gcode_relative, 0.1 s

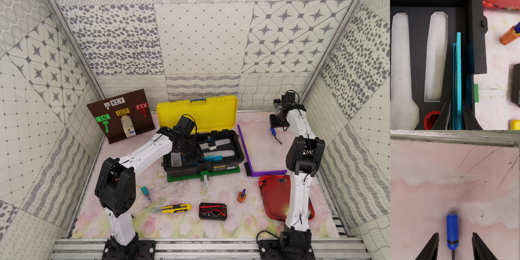R 589 -401 64, 43 -7 -90, 1 -100 8, 43. L 332 15 142, 6 -56 -82, -99 -13 1, 16. Camera -107 29 895, 62 2 -78, 0 -100 -2

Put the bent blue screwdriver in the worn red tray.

T1 G91 G1 X-0.6 Y-0.3 Z-5.9 A0.1 B0.4 C0.1 S42.5
T2 G91 G1 X-0.6 Y0.2 Z5.6 A0.0 B0.0 C0.0 S16.1
